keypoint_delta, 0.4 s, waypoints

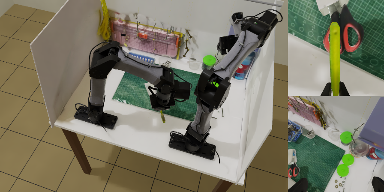R 350 759 806, -19 75 64, 97 6 22, 92. L 77 1015 666, -3 99 15, 98 1 18, 13. Camera 1083, 0 81 59, 100 0 0

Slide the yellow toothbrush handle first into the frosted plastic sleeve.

R500500500500500500500500500 L502519501496499503506499504
